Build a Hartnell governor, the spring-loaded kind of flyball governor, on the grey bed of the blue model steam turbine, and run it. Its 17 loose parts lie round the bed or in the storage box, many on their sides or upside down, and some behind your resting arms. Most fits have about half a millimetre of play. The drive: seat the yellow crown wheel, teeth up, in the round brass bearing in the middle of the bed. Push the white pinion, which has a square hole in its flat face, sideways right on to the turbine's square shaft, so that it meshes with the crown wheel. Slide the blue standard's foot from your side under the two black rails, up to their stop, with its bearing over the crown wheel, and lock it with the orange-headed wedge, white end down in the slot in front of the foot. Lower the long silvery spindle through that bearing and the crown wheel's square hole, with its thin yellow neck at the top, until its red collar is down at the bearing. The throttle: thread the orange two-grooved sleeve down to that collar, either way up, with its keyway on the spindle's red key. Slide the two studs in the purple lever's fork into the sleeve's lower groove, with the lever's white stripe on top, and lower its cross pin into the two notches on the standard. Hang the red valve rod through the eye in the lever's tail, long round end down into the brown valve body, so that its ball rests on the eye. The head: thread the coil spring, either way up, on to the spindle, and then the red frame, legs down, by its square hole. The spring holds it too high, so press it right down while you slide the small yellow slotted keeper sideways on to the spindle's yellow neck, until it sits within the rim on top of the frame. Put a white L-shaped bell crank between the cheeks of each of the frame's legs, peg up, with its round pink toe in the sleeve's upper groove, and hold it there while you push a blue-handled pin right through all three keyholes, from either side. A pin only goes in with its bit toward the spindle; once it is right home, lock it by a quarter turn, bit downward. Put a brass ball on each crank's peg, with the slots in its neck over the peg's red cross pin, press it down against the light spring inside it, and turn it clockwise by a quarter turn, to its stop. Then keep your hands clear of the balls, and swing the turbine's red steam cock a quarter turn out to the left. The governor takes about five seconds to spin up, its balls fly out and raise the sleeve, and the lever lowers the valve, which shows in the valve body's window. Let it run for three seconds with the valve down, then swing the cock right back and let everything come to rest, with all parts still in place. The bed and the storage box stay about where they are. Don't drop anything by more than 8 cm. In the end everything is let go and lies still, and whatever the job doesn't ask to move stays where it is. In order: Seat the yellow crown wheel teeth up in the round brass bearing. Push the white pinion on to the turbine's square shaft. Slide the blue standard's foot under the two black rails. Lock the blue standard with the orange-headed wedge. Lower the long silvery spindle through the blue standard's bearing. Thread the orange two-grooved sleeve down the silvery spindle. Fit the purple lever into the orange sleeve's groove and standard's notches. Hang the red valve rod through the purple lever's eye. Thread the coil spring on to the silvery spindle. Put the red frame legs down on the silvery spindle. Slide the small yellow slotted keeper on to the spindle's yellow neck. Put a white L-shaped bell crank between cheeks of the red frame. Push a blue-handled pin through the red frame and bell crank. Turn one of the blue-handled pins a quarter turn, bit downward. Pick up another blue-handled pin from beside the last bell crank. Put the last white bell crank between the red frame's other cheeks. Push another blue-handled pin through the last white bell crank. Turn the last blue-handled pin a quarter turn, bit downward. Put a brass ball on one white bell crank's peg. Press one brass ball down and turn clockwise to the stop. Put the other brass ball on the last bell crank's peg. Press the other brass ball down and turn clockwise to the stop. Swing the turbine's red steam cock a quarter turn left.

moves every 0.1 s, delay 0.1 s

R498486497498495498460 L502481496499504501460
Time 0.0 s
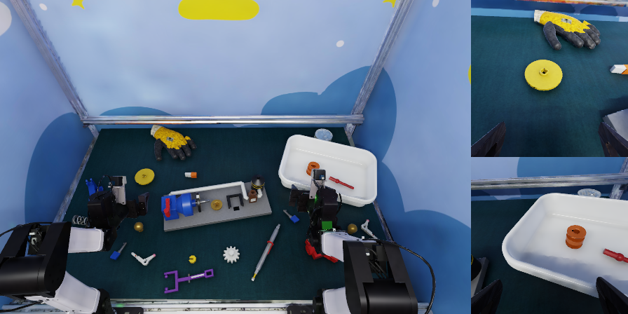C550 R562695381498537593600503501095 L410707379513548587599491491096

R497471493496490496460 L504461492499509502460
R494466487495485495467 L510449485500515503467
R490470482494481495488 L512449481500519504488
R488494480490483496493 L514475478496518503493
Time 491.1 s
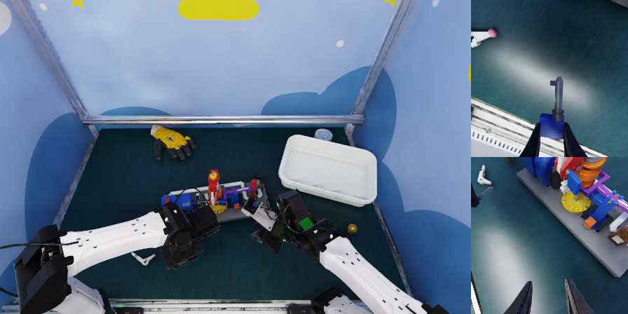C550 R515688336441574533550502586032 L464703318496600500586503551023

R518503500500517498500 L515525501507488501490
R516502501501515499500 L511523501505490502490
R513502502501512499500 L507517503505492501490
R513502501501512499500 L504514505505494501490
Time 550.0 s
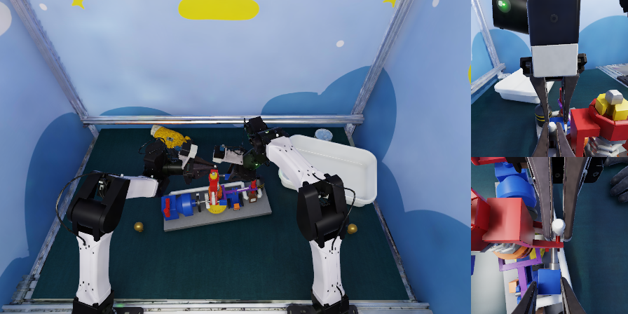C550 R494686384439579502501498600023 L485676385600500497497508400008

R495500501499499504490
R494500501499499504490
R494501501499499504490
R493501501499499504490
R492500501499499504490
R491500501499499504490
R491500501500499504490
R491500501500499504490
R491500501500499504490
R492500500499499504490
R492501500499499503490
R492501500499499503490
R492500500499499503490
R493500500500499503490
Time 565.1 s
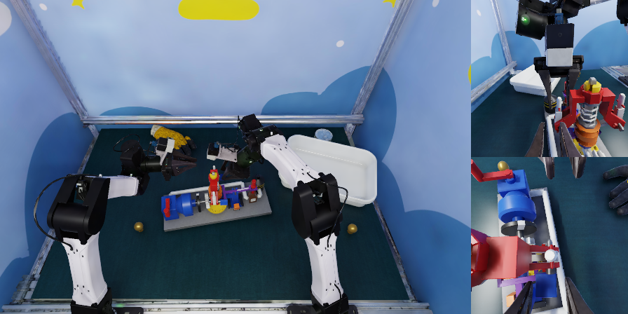C550 R489684385436577500499499600032 L467670387600500506506507400016

R499497505 L469478487494487503500
R500497502 L468481486494485503500
R501496500 L467485484492483504500
R501496499 L470493484492484504500
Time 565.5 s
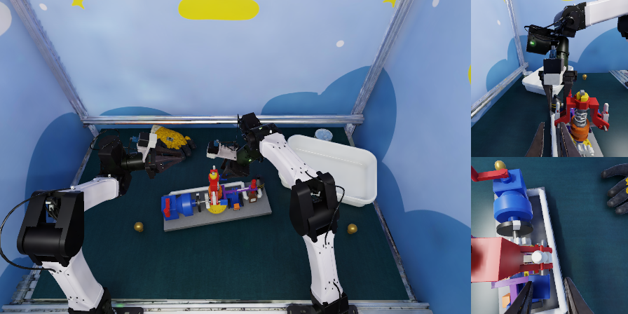C550 R489685387436577500499499600032 L457659383598502518518507402016

R500498499 L470497480491483505500
R500500499 L469503476491483505500
R500502499 L474507477490485505500
R500504499 L474510474491485506500
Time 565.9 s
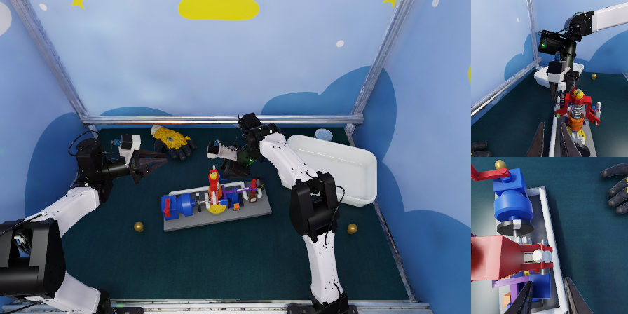C550 R489685387436577500499499600032 L447654377594507534534505406016

R500506499 L475515470490484506500
R500506499 L477519470490485506500
R500505501 L478522467490486507500
R499505502 L479526466490486507500
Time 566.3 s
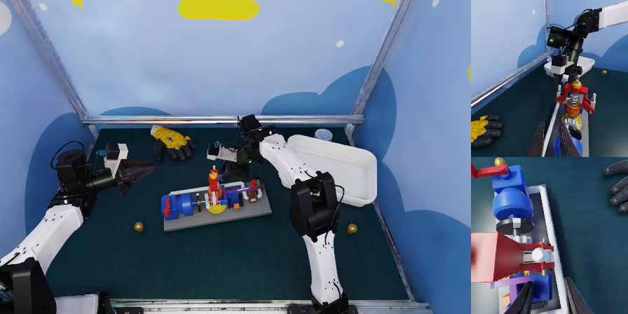C550 R489687386436577499499500600032 L440653368587514548548504412016

R499504502 L480530465489487507500
R500506503 L483533463488487507500
R500507504 L485535463488488507500
R500507504 L486538464488489507500
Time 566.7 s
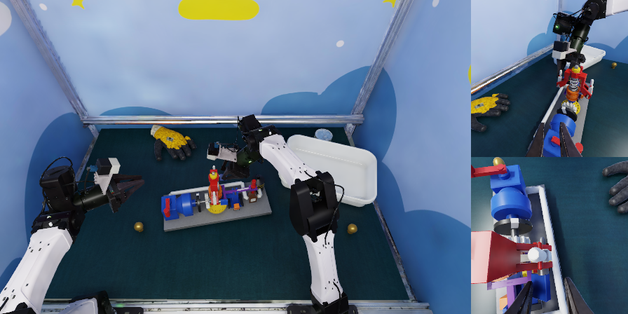C550 R489687387436577500499499600032 L434657358578522559560503420016

R500505503 L490532474489492505500
R499501504 L493530478490494504500
R499499504 L495529480491495503500
R499499505 L494529479492495503500
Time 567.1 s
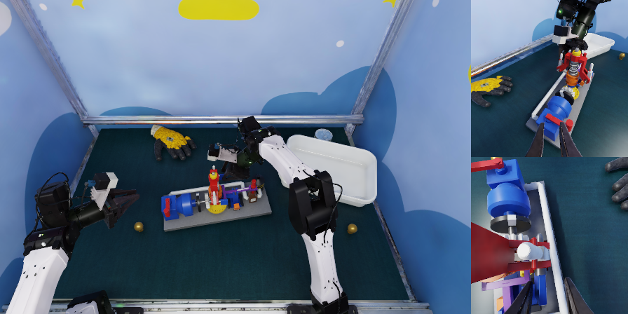C550 R489689387437577499499501600032 L431663351571530564566502425016

R499498505 L495524481493496503500
R499496505 L496521485494497502500
R499496504 L498520487494498502500
R499496504 L498520487494498501500
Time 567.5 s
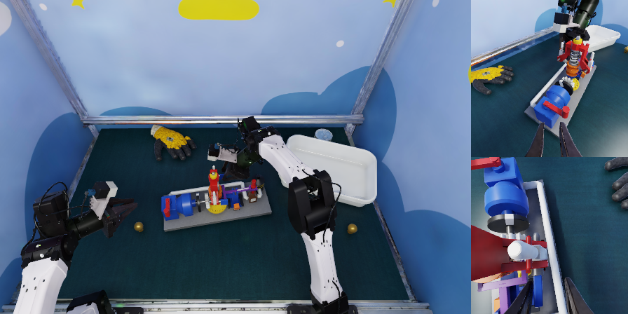C550 R489690388437577499499501600031 L429666346567535566569502428016

R499496503 L498518487495498501500
R499496504 L498518488495498501500
R500497502 L499516490495498501500
R500498502 L500514492496499500500
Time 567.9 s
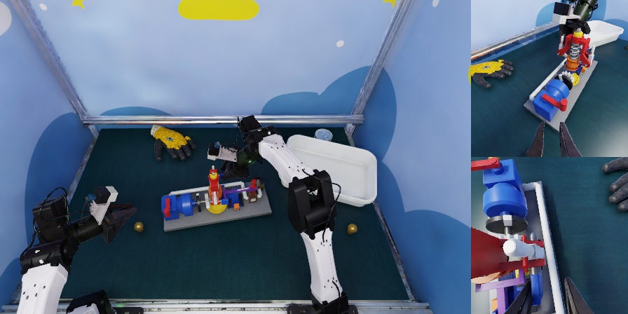C550 R489689389436577500498499600031 L429669344565537566571501430016

R500499502 L500512494496499500500
L500512495496500499500
L500511495497500499500
L500509495
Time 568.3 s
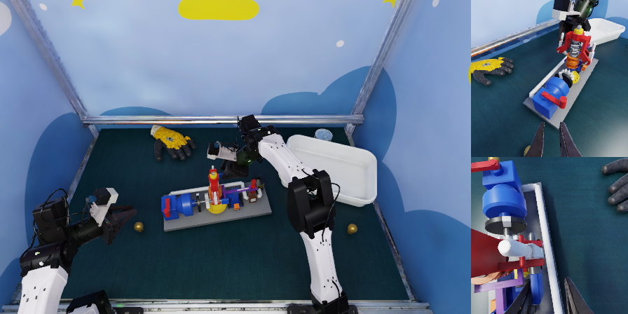C550 R488689389436577499498499600031 L428670343564538566572501430016

L501507496
L501504497
L501502498
L501501499
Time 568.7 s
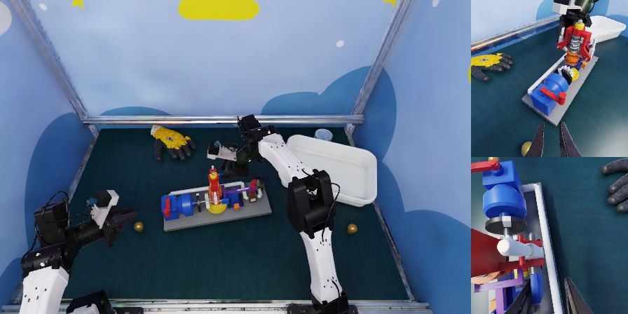C550 R488689389436577499498499600031 L428672342564540566572499431016

L502499499
L502499500
hold
R502499500500500500520
R503499500500500500520
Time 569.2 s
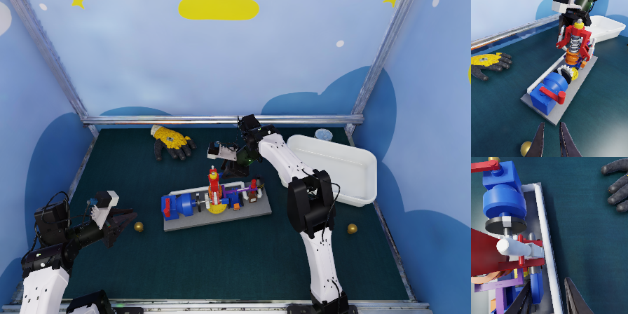C550 R489689389436577499498499600035 L428672342564539566572499430016

R507495500500500500512
R509492499
R515486498
R519482496
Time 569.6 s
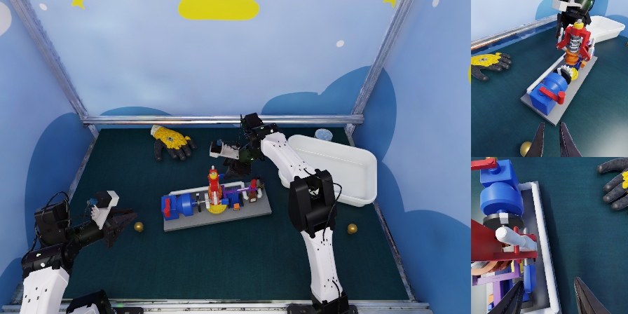C550 R491688391436577501499498600051 L428672342564539566572499430016

R525473492
R528465489
R532452488503499500500
R536443487508499499500
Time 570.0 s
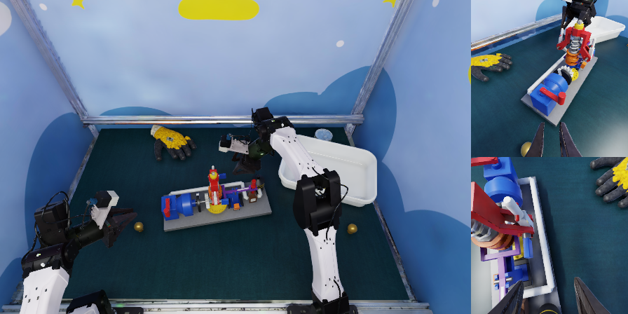C550 R499683393437577502500498600051 L428672342564539566572499430016

R540438484513499498500
R544435482517498497500
R547439479519499495500
R549446478520499492500
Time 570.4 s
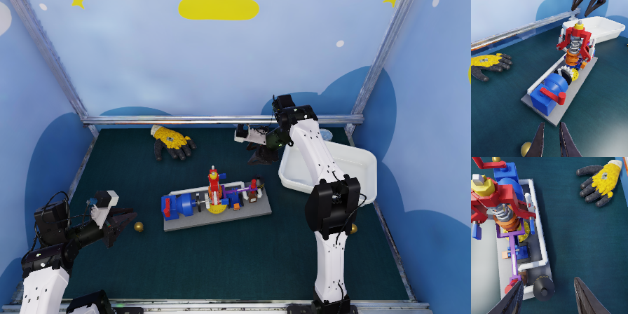C550 R512666392437576511501486599051 L428672342564539566572499430016

R544462471515499492500
R538477465509498492500
R531488464505498493500
R524499460500497495500
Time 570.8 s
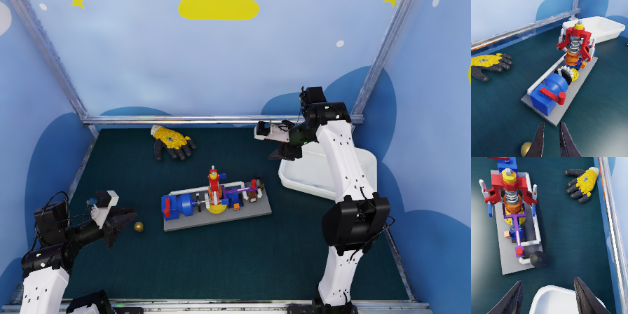C550 R526653385440576524501471596051 L428672342564539566572499430016

R519505455496496497500
R515508452494496498500
R509510450491496501500
R504512448489496503500
